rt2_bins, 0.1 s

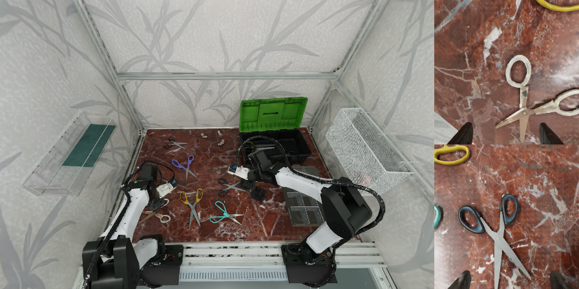R 306 -44 95, 28 54 -80, 95 -28 14, 67. L 209 343 85, 23 14 -96, -75 -61 -26, 56. Camera -111 52 879, 63 1 -77, 0 -100 -1

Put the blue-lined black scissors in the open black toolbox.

0 128 128 128 128 128 128 74 128 128 128 128 128 128 99
